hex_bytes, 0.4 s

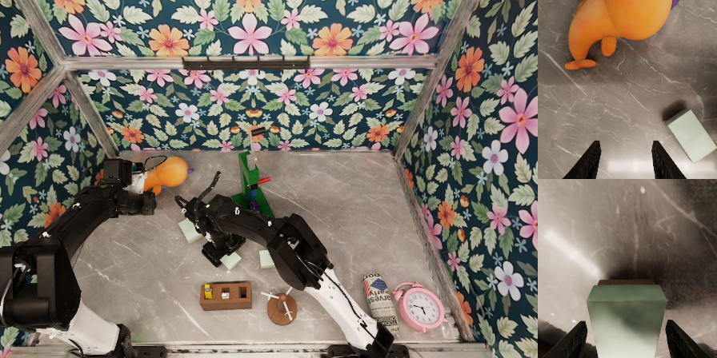R -136 857 405, 1 100 0, 69 -1 73, 69. L -379 750 520, 0 86 51, 100 0 0, 46. Camera 885, -1 77 64, 100 1 0

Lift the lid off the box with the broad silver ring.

80080080080080080058A7FD8008058008008007F9
